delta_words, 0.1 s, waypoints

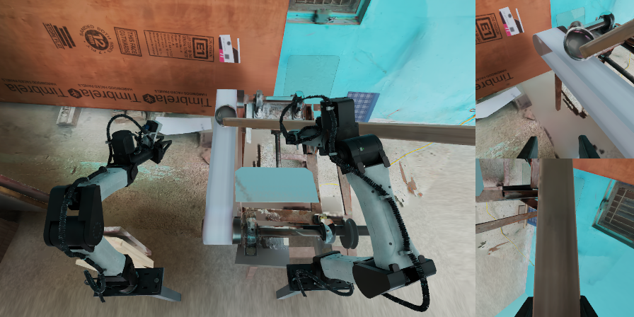R 261 585 453, 20 63 75, -17 -73 66, 34. L -255 803 558, 51 40 76, 83 0 -55, 34. Camera 1804, 1 86 51, 100 -2 0

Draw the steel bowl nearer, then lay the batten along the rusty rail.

R down 30 near 50 tipnear 8 ccw 1 tipright 4 close 34 L away 1 tipaway 0 close 1
